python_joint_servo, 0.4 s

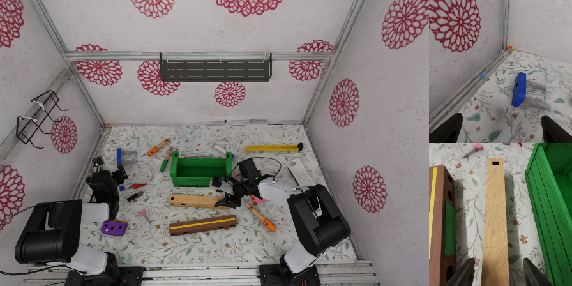R joints 23 94 46 -14 -42 -51, 271 -67 72, 7 75 -66, 100 -8 2, 55. L joints 5 90 22 49 -22 -6, 380 401 119, 85 45 -28, 46 -89 -2, 92. Camera -117 -51 881, 64 0 -77, -1 -100 -1
right.servo_j([0.400, 1.648, 0.809, -0.240, -0.726, -0.893])
right.gripper.move(0.055)
left.servo_j([0.096, 1.565, 0.387, 0.852, -0.379, -0.105])
left.gripper.move(0.092)

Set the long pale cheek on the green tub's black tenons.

right.servo_j([0.402, 1.657, 0.819, -0.256, -0.749, -0.894])
right.gripper.move(0.054)
